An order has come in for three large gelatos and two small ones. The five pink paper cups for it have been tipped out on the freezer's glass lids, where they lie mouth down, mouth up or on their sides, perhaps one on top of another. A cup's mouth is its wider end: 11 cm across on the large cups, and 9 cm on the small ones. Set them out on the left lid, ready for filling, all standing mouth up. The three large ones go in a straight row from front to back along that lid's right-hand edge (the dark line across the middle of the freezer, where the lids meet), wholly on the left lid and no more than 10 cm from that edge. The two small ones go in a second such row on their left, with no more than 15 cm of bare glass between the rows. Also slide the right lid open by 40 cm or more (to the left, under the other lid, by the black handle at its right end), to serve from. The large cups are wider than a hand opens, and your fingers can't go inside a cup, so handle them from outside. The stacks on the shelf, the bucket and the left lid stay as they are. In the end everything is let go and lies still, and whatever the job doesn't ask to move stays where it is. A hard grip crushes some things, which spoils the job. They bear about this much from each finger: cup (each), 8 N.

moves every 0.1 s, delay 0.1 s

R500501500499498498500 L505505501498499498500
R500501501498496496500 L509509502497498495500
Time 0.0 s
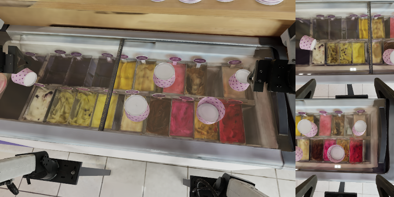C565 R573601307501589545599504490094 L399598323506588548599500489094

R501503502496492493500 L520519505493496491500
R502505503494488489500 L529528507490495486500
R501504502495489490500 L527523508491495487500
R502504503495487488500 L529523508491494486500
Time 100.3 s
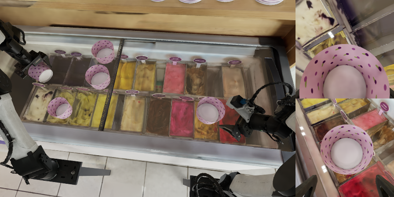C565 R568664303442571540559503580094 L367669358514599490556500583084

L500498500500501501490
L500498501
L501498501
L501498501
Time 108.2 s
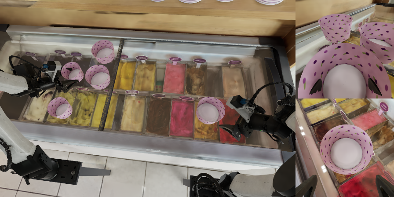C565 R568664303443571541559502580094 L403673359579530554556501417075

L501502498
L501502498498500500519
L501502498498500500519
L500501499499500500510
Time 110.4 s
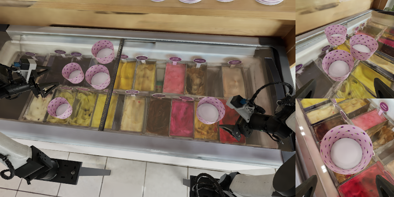C565 R568664303443571541559502580094 L392654345577533554558496419093

L499482502505500501500
L499485502504500501500
L499490502
L499495501
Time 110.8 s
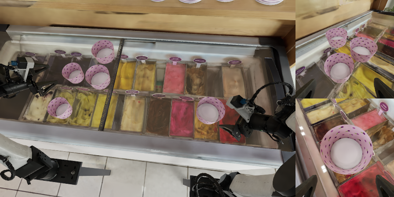C565 R568664303443571541559502580094 L392650346577531555558500419093

L500499501
hold
hold
R499506502
R497513503
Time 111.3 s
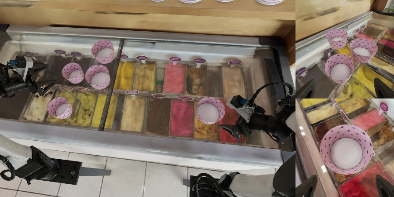C565 R568664303443571541559502580094 L392649346577531555558500419093

R494524506
R491532507
R491532508
R492528510
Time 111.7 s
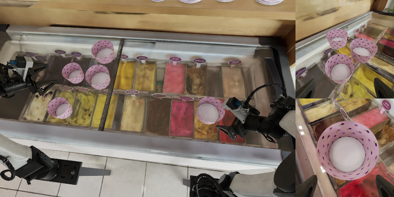C565 R565671303442571540559502581094 L392649346577531556558500419093

R494522512
R494520511
R495517508
R495514507
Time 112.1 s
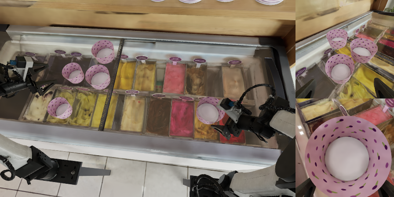C565 R563675306443571541559501581094 L392649346577531556558501419093

R494512506
R494511505
R494510504
R494509503
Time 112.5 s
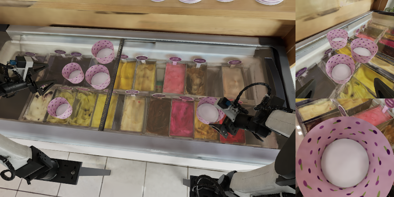C565 R562677308443571542559500581094 L392649346577531556558501419093

R493509503
R493509502
R495508502
R496508501
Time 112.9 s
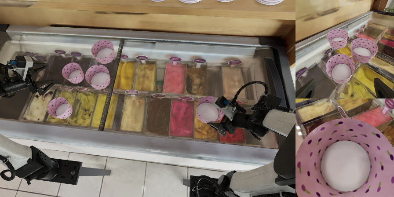C565 R561677309443571542559500581094 L392649346577531556558501419093

R497508500
R497508500
R497508499
R497509499
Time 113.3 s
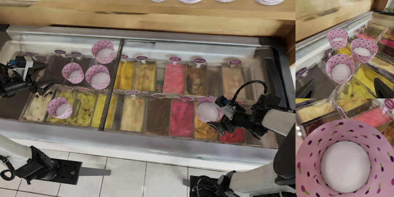C565 R561677309443571542560500580094 L392649346577531556558501419093

R498507499
R499505499
hold
hold
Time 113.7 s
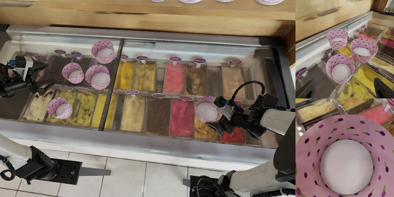C565 R560679309443571541560502580094 L392649346577531556558501419093

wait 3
R499500500
R499500501
R498500502
R498500503
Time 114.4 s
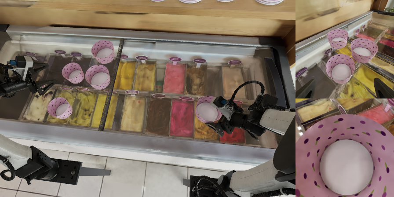C565 R560679309443571541560502580094 L392649346577531556558501419093

R497500503
R498500503
R499500502
hold
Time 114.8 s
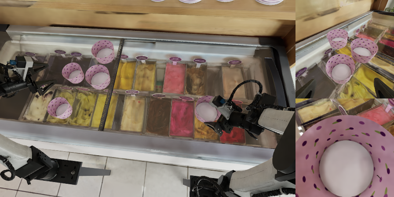C565 R559679310443571540560502580094 L392649346577531556558501419093

hold
hold
hold
R500499501501500500493
R500500500501500500493
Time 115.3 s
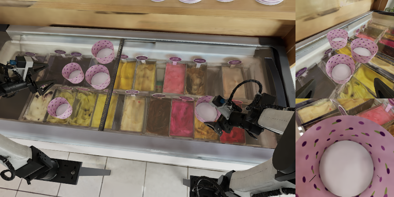C565 R559679310443571540560503580091 L392649346577531556558501419093

hold
hold
hold
hold
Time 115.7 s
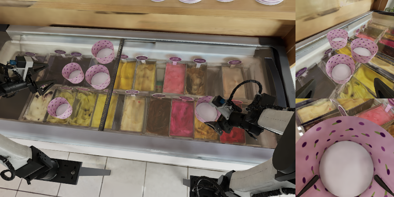C565 R559679310443571541560502580088 L392649346577531556558501419093

R500497500
R500494500
R500491501
R501487501
R501485501
R500483502
R501485502
R501487503
R501489503
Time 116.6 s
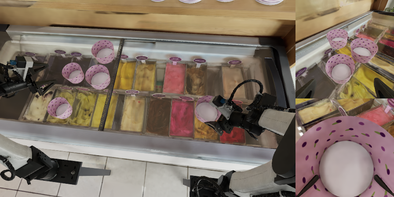C565 R558678309443571541560502580088 L392649346577531556558501419093

R502489504
R502489504
R502489504
R502490504
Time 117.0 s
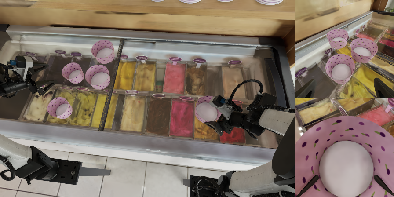C565 R558677309443571541560503580088 L392649346577531556558501419093

R502493503
R501497501
hold
hold
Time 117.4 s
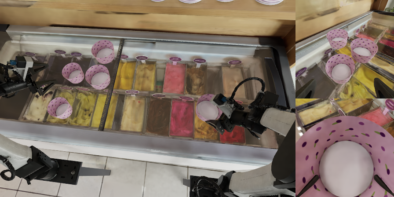C565 R559675310443571541560502580088 L392649346577531556558501419093

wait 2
R493499502
R485499502500498500500
R471498503501497500500
R461499503501496499500
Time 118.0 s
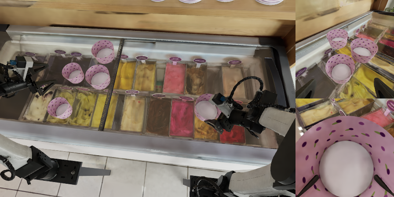C565 R555674310441571539558503582088 L392649346577531556558501419093

R465502501500497499500
R467503503500499499500
R467504504500500498500
R464504504501499498500
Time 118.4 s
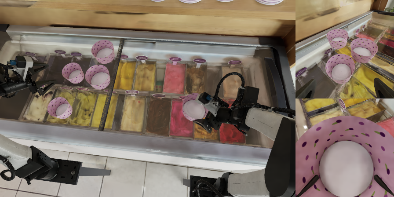C565 R541673310438571534551504586088 L392649346577531556558501419093

R462503505502499498500
R464502508502500498500
R464502508502501498500
R464501509503501498500
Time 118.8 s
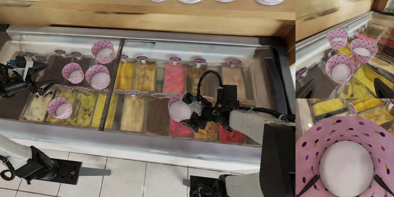C565 R527673310436571528545505589088 L392649346577531556558501419093

R463501510503501499500
R464501511503501499500
R463501512504501499500
R462501515504501499500
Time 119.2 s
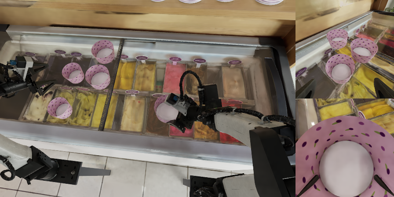C565 R514673309435572525540505591088 L392649346577531556558501419093

R462501518504501499500
R460500519504500499500
R459500519505500499500
R460500517505500500500
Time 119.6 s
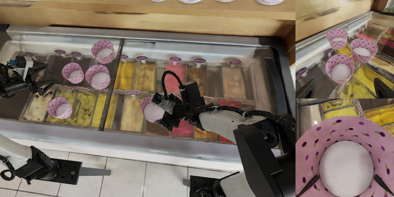C565 R500672310434572521535505594088 L392649346577531556558501419093

R459501516504500500500
R458501516504500500500
R458501516505500500500
R457502515504500500500
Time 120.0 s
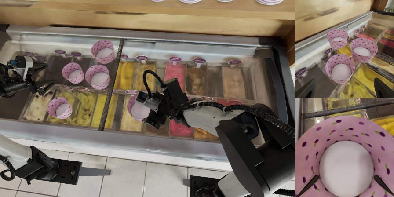C565 R487671311433572517529505595088 L392649346577531556558501419093

R457504515504500500500
R458504515504500500500
R458505513503500500500
R457507511503499500500
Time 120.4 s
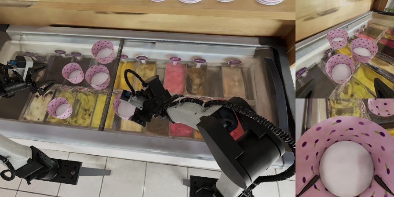C565 R473670313431571515525503597088 L392649346577531556558501419093

R458509510502499499500
R459511508501499498500
R459511507501499498500
R466512507
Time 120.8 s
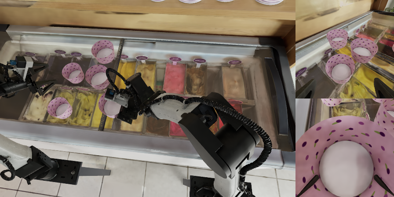C565 R458669315429570512519502598088 L392649346577531556558501419093

R465514506501500497500
R463515506500499497500
R472515507
R475516505501500497500
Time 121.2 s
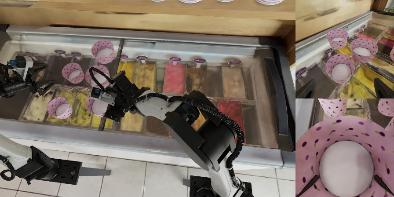C565 R446668316429569509515502599088 L392649346577531556558501419093

R478518504500501497500
R475518506501500498500
R482518504
R485519503
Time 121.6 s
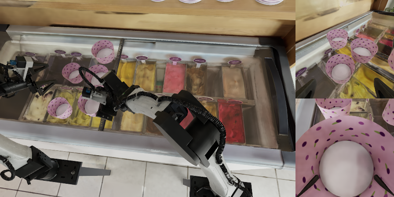C565 R439669316429570507512502599088 L392649346577531556558501419093

R487519504501502498500
R485519505501501498500
R486519505
R490518504
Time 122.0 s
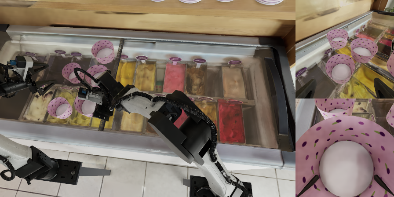C565 R436670317429570506511503599088 L392649346577531556558501419093

R492520503501502498500
R493522503502502498500
R493522504502502498500
R495522504502502499500
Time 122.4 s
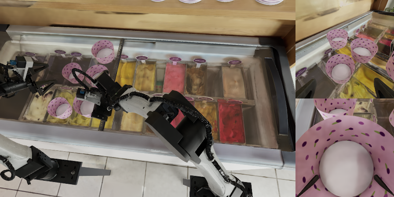C565 R435672316430571505510503599088 L392649346577531556558501419093

R495520505502502499500
R495517506502503499500
R495516506503503500500
R495515506503502500500
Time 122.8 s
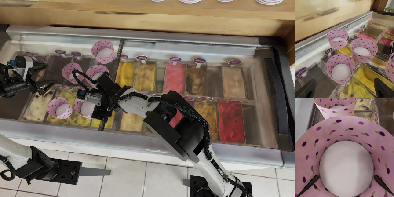C565 R435673316430571504510504599088 L392649346577531556558501419093

R495514506503502500500
R495515506503502500500
R495511506503502500500
R494504505503502502500
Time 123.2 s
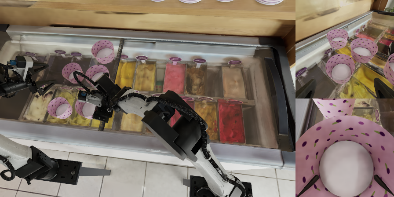C565 R435678316432573505511504599088 L392649346577531556558501419093

R494497505503501502500
R496497504
R498499502
hold
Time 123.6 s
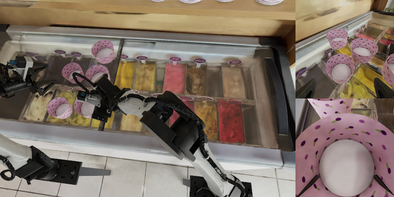C565 R433677318430571508512501599088 L392649346577531556558501419093

hold
hold
R501500499500500500507
R501500499500500500507
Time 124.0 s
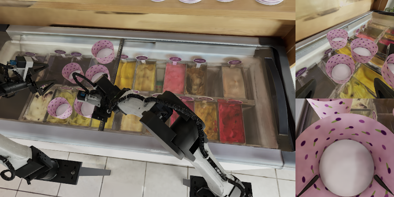C565 R433677318430571508512501599090 L392649346577531556558501419093

hold
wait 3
R505499499
R509498498
R519493497
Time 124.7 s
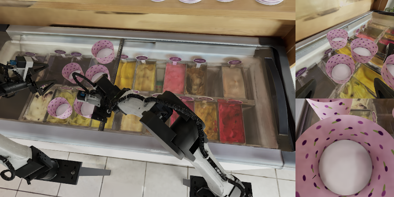C565 R433677318430571508512501599094 L392649346577531556558501419093

R528487496
R539474496
R547465499500500500500
R549462502501502501500
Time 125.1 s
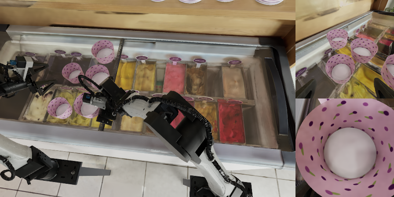C565 R443677315432573509514502599094 L392649346577531556558501419093

R548465500501502501500
R546474495500502500500
R546483494499502499495
R548488495498503499495
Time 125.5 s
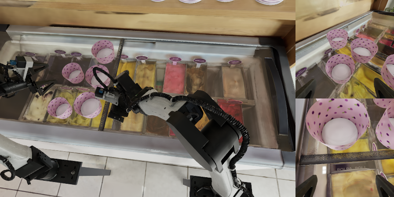C565 R457670317433573514520500598092 L392649346577531556558501419093

R550488497499504500495
R536487496499502501495
R534486496500502501495
R535485496501503501495
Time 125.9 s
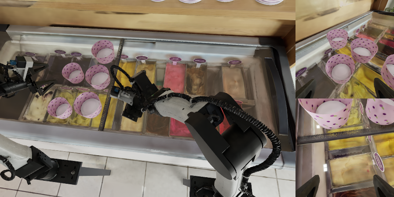C565 R470669318436575517527501596084 L392649346577531556558501419093

R544487495500505501495
R534487498501504501495
R534487499501504501495
R536488497501504501495
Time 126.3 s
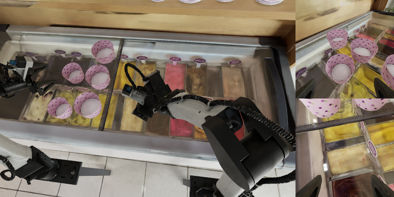C565 R481668318439576522535501594077 L392649346577531556558501419093

R544490495500506500495
R535489498501505500495
R534490497501505500495
R538492494500506499495
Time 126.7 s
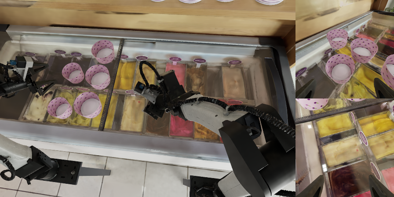C565 R492667319441576527542500591070 L392649346577531556558501419093

R546494492499508499495
R537494495499506499495
R536495493498506499495
R539497491497507498495
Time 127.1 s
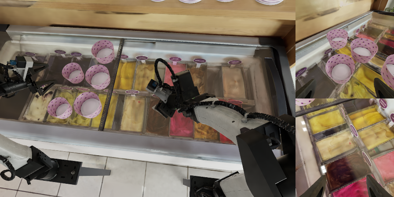C565 R503665320444576534551499586063 L392649346577531556558501419093

R547498488496509498495
R537498489497507498495
R536498488497507498500
R539500487496508498500
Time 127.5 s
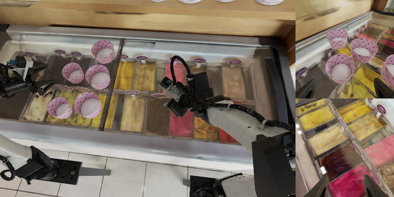C565 R515664321449576539560499580056 L392649346577531556558501419093

R547500487496511498500
R537500488496508498500
R534500487496508498500
R537501487496509498500
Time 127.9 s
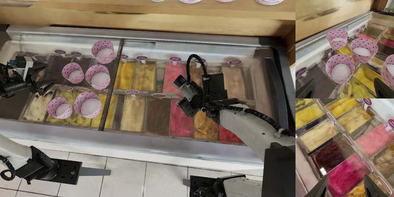C565 R527664321455577544569499572056 L392649346577531556558501419093

R545501486495512498500
R535501487496509498500
R533501486495508498500
R537502485495510498500
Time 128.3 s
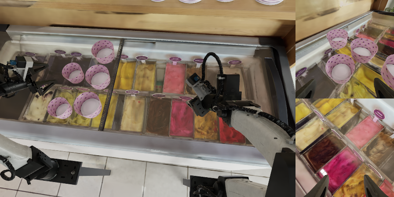C565 R538663322461578549578499563056 L392649346577531556558501419093

R545502485495513498500
R534501486496509498500
R531502485495508499500
R535502485495509499500
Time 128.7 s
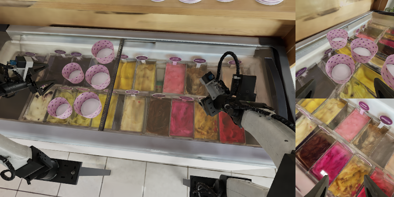C565 R551663322469579553585499552056 L392649346577531556558501419093

R543500486495512499500
R531499488496509499500
R529497490496508499500
R534496492496509499500
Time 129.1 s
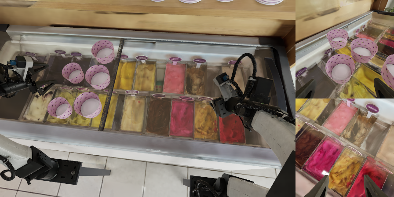C565 R562664320476581554591500541056 L392649346577531556558501419093

R543495494496512499500
R533496494497509499500
R530500493495507500500
R533501492495508501500
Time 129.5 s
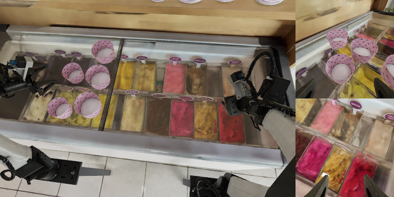C565 R574662321484581556596499529056 L392649346577531556558501419093

R542500493495510501500
R530499492496507500500
R528499492495506501500
R531500492495507501500
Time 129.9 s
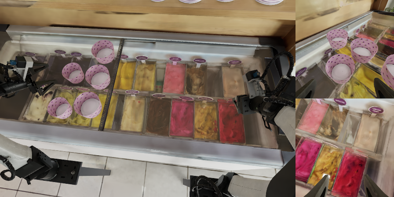C565 R586662321490582557598499519056 L392649346577531556558501419093

R541500493494509501500
R530500491495507501500
R528500491495506501500
R530500490495506502500
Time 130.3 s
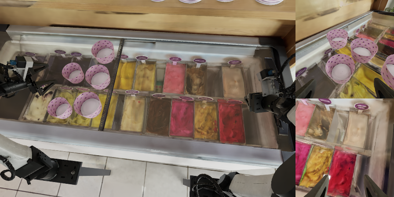C565 R598661321496583556600499509056 L392649346577531556558501419093

R539500491494508502500
R529500491495506502500
R527501491495504502500
R529502490494504503500
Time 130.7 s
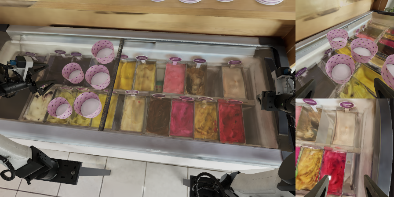C565 R610661322501583555600499500056 L392649346577531556558501419093

R537501491494506503500
R528501489495505503500
R521501489495503503500
R517502489495502503500
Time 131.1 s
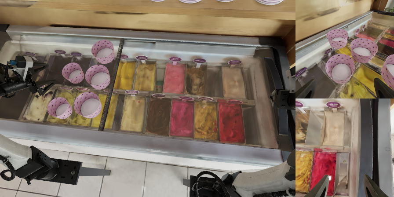C565 R621661322505584554600499494056 L392649346577531556558501419093

R520502490495503503500
R518502489495503503500
R514502489495502504500
R508502489495501504500
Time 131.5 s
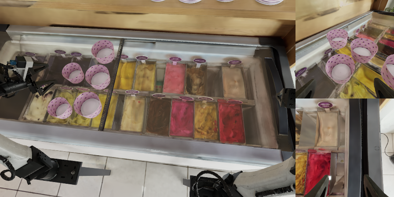C565 R629660322507584553599498490056 L392649346577531556558501419093

R506503489495501504500
R504503489495501503500
R505503489496501503500
R506502489496501503500
